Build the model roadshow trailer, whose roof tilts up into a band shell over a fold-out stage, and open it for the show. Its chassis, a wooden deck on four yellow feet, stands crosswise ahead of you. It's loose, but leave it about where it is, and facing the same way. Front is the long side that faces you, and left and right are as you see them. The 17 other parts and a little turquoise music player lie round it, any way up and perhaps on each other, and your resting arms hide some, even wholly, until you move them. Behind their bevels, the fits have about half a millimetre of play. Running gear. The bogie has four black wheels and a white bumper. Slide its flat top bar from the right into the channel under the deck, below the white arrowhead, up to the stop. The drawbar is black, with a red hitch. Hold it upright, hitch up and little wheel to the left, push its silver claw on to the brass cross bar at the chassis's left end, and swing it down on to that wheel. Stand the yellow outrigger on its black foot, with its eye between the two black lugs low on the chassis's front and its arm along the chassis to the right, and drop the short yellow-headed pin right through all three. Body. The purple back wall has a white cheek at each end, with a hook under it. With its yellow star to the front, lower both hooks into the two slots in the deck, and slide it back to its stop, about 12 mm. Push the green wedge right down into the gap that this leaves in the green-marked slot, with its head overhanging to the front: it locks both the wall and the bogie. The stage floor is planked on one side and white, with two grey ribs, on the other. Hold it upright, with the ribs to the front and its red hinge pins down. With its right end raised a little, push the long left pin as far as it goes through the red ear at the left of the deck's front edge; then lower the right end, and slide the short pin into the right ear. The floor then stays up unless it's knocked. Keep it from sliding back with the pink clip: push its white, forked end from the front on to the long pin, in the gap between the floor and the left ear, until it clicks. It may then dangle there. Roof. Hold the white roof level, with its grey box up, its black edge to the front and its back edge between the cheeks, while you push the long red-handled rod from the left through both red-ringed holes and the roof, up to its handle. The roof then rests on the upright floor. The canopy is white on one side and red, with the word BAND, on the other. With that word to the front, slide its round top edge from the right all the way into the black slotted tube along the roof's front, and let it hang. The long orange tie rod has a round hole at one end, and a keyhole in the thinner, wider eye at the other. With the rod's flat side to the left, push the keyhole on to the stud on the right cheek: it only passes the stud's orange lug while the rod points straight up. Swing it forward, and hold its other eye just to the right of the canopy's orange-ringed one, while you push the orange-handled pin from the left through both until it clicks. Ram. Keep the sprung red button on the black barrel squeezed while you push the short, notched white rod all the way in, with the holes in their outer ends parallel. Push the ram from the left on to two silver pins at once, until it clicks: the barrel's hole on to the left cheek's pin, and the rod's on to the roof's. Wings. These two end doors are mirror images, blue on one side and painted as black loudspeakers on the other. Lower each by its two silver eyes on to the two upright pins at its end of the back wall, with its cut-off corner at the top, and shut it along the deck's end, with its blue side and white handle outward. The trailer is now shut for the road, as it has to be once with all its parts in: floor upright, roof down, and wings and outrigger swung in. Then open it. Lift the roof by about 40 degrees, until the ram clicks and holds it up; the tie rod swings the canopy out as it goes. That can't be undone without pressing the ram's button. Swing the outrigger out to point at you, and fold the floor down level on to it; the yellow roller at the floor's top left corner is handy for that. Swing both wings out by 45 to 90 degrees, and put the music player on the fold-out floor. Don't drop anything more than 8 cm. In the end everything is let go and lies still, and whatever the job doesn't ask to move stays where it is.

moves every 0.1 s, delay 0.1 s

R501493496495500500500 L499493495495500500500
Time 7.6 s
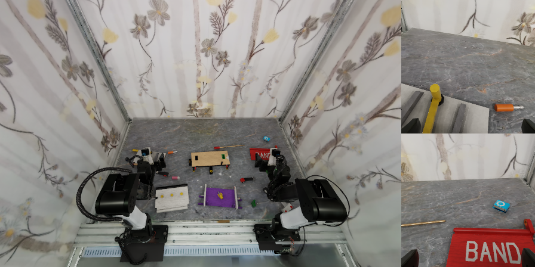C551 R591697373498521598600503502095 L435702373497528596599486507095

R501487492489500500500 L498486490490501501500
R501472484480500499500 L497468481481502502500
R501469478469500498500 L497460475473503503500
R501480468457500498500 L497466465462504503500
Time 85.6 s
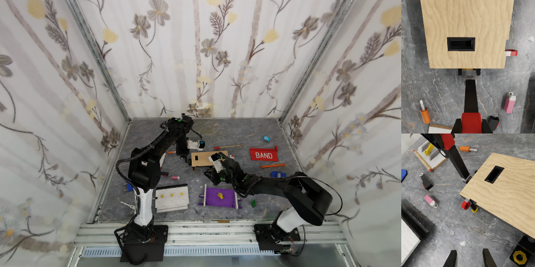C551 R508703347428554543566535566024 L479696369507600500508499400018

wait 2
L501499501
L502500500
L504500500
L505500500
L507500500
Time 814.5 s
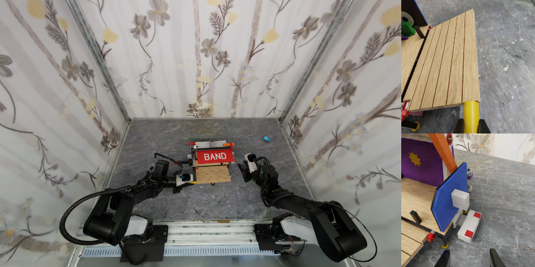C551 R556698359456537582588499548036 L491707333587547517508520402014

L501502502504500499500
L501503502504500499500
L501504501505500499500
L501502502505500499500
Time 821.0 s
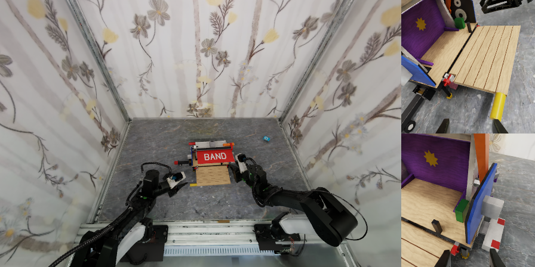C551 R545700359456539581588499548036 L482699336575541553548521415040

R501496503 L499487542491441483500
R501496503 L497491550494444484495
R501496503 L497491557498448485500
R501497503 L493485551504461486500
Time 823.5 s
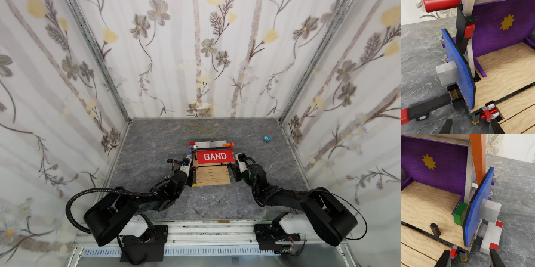C551 R545700359457538582588499547036 L487700354532540586594502465035

L500493503502498498500
L500493503502498498500
L499493504502498498500
L499493504502498498500
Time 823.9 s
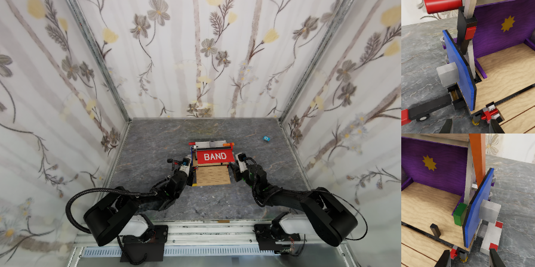C551 R545699359457537582588499547036 L487700354531540586594502465035

L500493504502498498500
R498502504 L502495507502499498500
R496504508 L503497511502499498500
R494506511 L505499515502499498500
R493509512 L505498516502499497500
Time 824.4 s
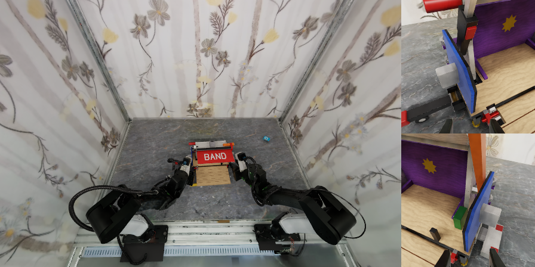C551 R544699361457537582588499547036 L487701355530540586594502466035

R494508510 L506496515502500497500
R494506509 L507494513503501497500
R496504507 L506494510503501497500
R496505506 L506495509502501498500
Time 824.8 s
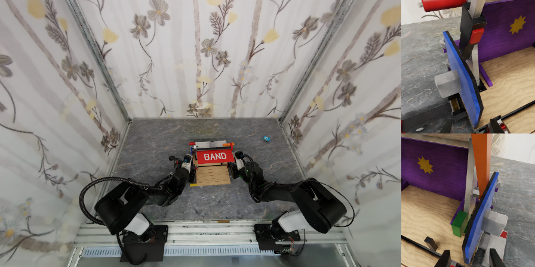C551 R542701364457537582588499547036 L488703359529540587595501468035

R496506506 L505496510
R496508506 L505496510
R497507505499500500495 L504497508502502499489
R498506503499500500495 L504497505502502499489
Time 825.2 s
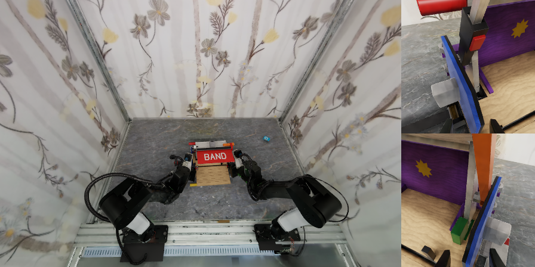C551 R541701366457537582588499547035 L489703361529539587595501468032

R499505501499500500495 L504496504502502499487
R500506500499500500495 L503495503502501499493
R500506500499500499495 L503495503
R500507499499500499495 L503495503
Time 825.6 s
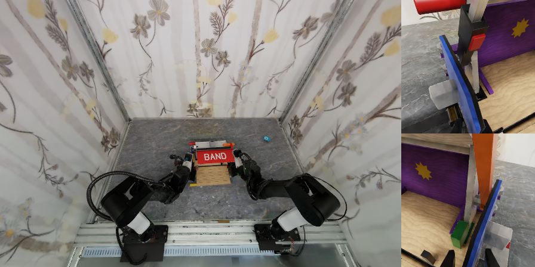C551 R541701367457536583588499547026 L489703362530539587595500467018

R500507499498500499495 L503495503
R501507499498500499495 L502495502
R501508499498500499495 L502496502
R500508499 L502496502
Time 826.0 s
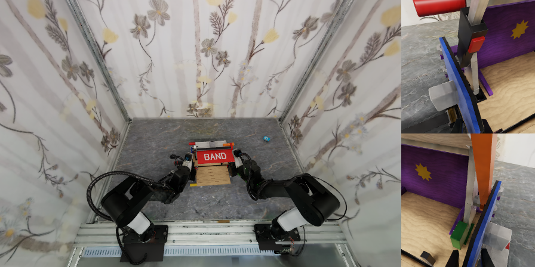C551 R541701367457536583589499547019 L489703362530539587595500467018

R500508499 L502496502
R500508499 L502496502
R501508499 L502496502
R500508499 L502496502
R500508499 L502496502
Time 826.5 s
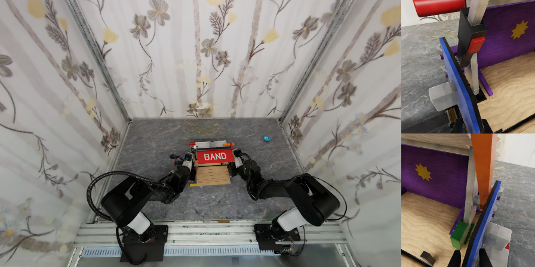C551 R541701367457536583589499547018 L489703362530538587595500467018

R500508499 L501497501
R501508499
R500508499
R500506499
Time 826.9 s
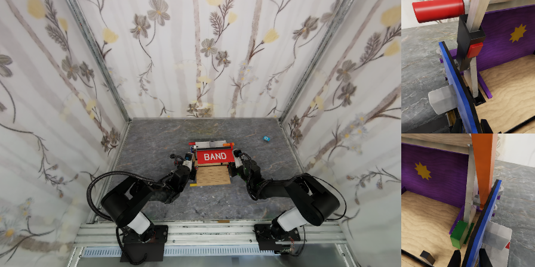C551 R541701367457536583589499547018 L490702363530538588594500467018

R500505499
R500505499
R500505499
R500505499
R500505499
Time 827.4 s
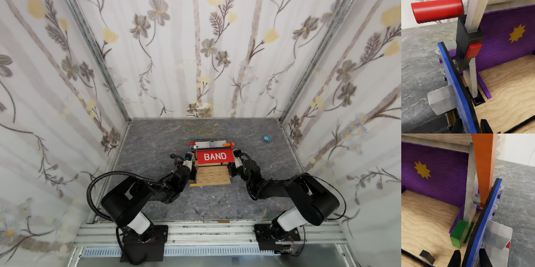C551 R541701367457536583589499547018 L490702362531538587594500467018

R500505499
R500505499
R500505499
R500505499
R500504499
R500502500
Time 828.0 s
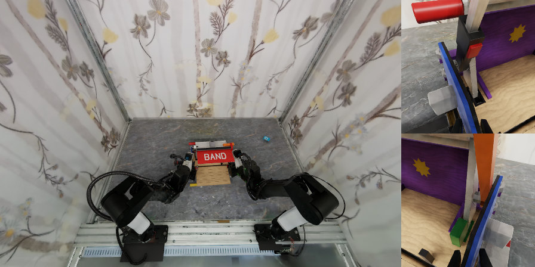C551 R541702367457537582589499547018 L490702363531538587594500467018

hold
hold
R501501500500498500500 L499500500500502500500
R502501500 L497500500
R505501500500495500500 L495500500500505500500
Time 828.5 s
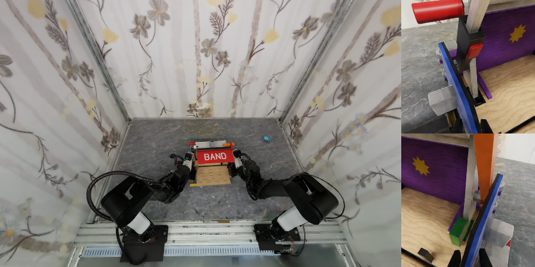C551 R541703367457537582589499546018 L489702363531538587594500467018

R506500499500493500500 L493501498500507500500
R504500498500493500500 L495501496500507500500
R501500496500491500500 L497501495500508500500
R501501495500490500500 L498500495500509500500
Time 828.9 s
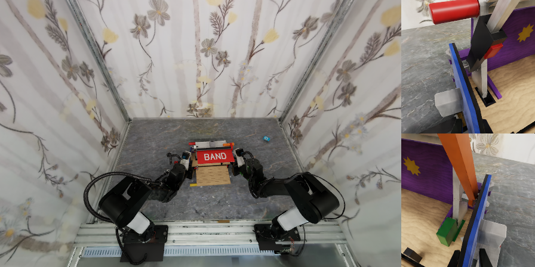C551 R544703368455537581587500549018 L487702364535538586593500463018

R502501495500491499500 L496500496500508501500
R503501495501490499500 L495500496500509501500
R502501494500489499500 L496501496500510501500
R504502495500489499500 L495503495499511501500
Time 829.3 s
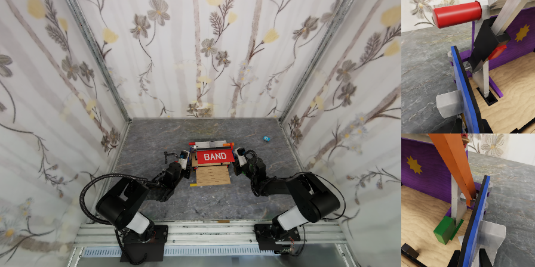C551 R545702369451537579585500553018 L484701364539537584591500458018

R502502494500489499500 L497503494499510501500
R501503494499489499500 L498502494500511500500
R501503495499488499500 L498503494500511501500
R502503496499488499500 L496504495499511501500
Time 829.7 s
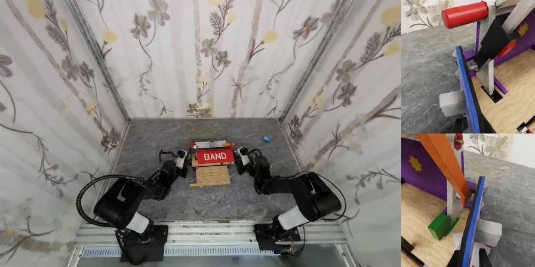C551 R548702370446536576581499559018 L482701365545537581587501452018

R501504496499488499500 L498503495499511501500
R500505496498488499500 L499503495499511500500
R500506496498488499500 L499503495499512500500
R501506496498488499500 L498504496499512501500
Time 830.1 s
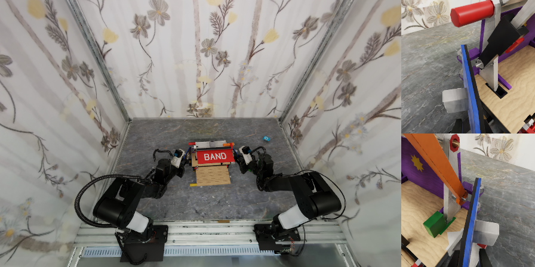C551 R551701371440535572576498565018 L479701366551537578583501444018

R501506495498488499500 L499504497499512501500
R501506495497488499495 L501504498498512501495
R501506495497487499495 L501505499498512501495
R501506496497487499500 L500506499497512501500
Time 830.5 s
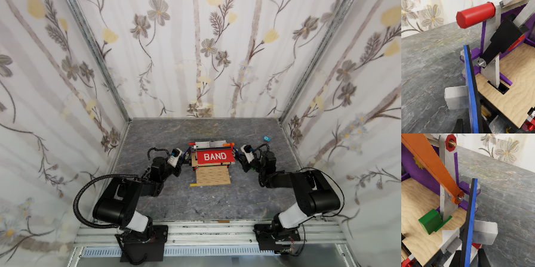C551 R553701373435535567571497570013 L476700367558535574578502438014

R500508494497488500500 L500508498496511501500
R500508493496488500500 L501508498496512501500
R500508493496488500500 L501508499496512501500
R501506496497488500500 L500509499496512501500
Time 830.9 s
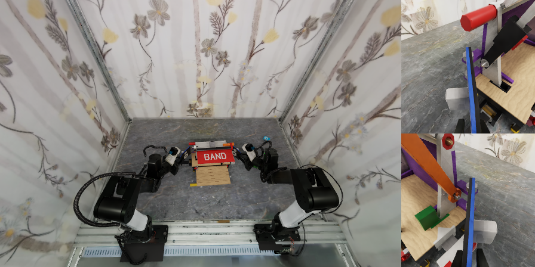C551 R554701374431536563566497575013 L475700368562536570574503433014

R500506495497488500500 L500509498496511500500
R500507494496488500500 L500509498496511500500
R500507493496488501500 L500508498496512500500
R501507494496487501500 L500507499496512500500
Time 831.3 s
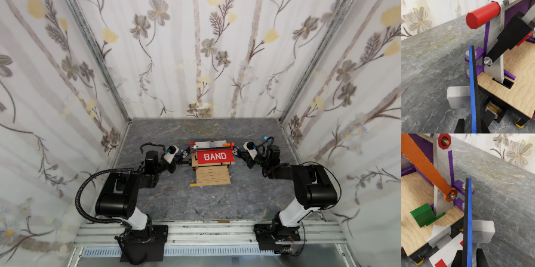C551 R556701376427536557560496580013 L473700369567536565568503427014

R500507493496488501500 L501507498496511500500
R500507493496488501500 L501509498496511500500
R499506493496488501500 L501510498495512500500
R500507494495487502500 L500509499495512500500
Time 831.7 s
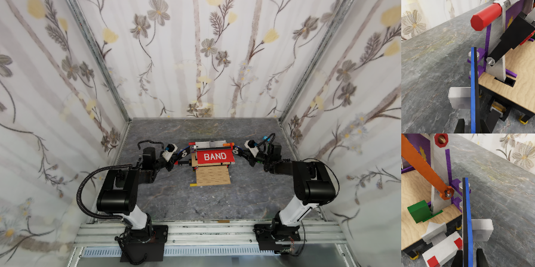C551 R558701379422537551553495585013 L471700372572536559562504421014

R499506493495489502500 L501508497495510499500
R499507492495489502500 L502509495495510499500
R499506491495488502500 L503510495494509499500
R500506493495488503500 L502509497495509499500
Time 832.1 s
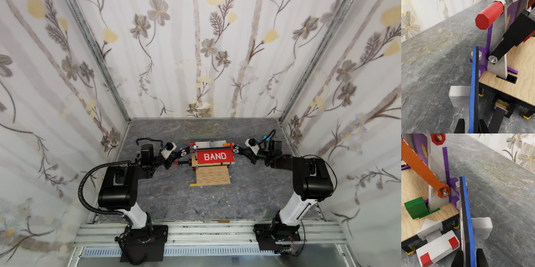C551 R559701381419538546547494588013 L470700373576537554556505418014

R500505493495488503500 L501507498495509499500
R498506491494489503500 L501508497495509499500
R497505490494489503500 L501508497494509498500
R498504490494489504500 L502509495494509498500
